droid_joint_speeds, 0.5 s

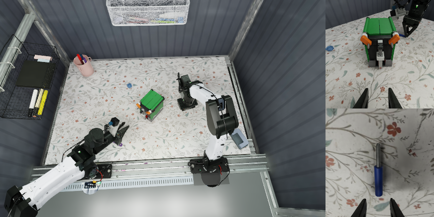R joints 16 106 70 -49 0 2, 331 -212 31, 8 2 -100, 24 -97 0, 32. L joints -43 30 10 -1 -1 0, 194 120 134, 68 -64 -35, -69 -73 -1, 26. Camera -146 -48 965, 46 -3 -89, -5 -100 0

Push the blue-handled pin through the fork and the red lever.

[0.00, 0.03, -0.06, 0.10, 0.00, 0.01, 0.65, 0.00, 0.00, 0.00, 0.00, 0.00, 0.00, 0.71]
